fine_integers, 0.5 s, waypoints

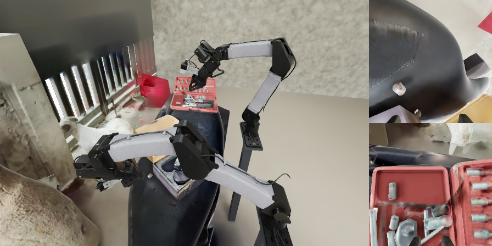R 311 -359 188, 59 -15 -79, -4 -99 15, 21. L 474 100 62, -10 -71 -70, 61 -60 52, 55. Camera 235 607 625, 9 -82 -56, -99 -11 0
31069,-35875,18777,28340,149,9370,2119,47406,10016,6200,22724,7284,-4389,5550

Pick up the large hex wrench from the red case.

23509,-42557,22964,27787,1511,8700,2068,47406,10016,6199,22724,7293,-4409,5644
